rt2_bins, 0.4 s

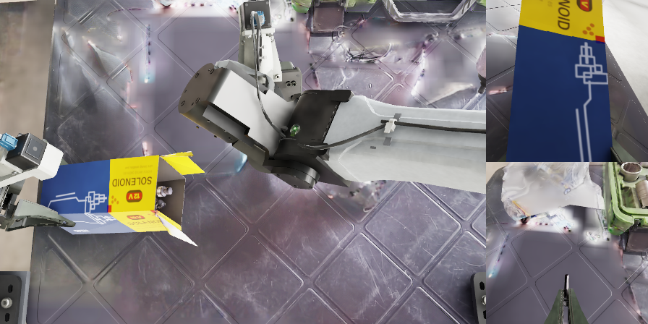R 294 -6 81, 77 13 -63, 12 -99 -6, 6. L 124 218 56, -24 -85 -47, -96 14 25, 56. Camera 1 -3 710, 25 1 -97, -1 -100 -1

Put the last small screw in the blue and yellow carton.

0 96 131 150 135 130 183 255 128 128 128 128 128 128 111
